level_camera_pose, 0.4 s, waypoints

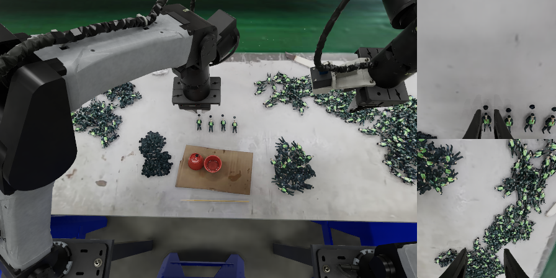R 274 425 249, -5 100 6, 0 -6 100, 43. L -32 523 282, 1 100 1, 100 -1 -2, 16. Camera 548, -2 93 36, 100 2 0
R568606312495600506500494600043 L492631320501600501600499498016

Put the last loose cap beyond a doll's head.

R568606312495600505500495600043 L477619325506600505600494497015
